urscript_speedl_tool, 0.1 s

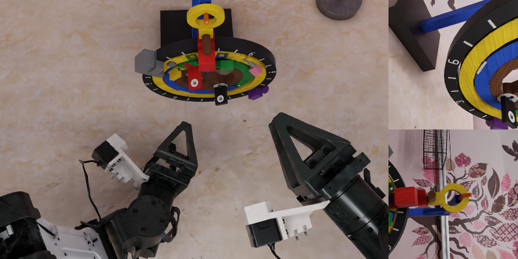R 105 502 211, -65 -15 75, 4 -98 -17, 29. L -28 723 281, 28 13 95, 34 -94 3, 81. Camera 845, 0 92 39, 100 0 0

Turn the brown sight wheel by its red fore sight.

speedl(in_tool([0.000, 0.000, 0.000, 0.00, 0.00, 0.00]), a=5) # right
rq_move(175) # right
speedl(in_tool([-0.004, 0.000, -0.032, -0.02, -0.04, -0.01]), a=5) # left
rq_move(37) # left
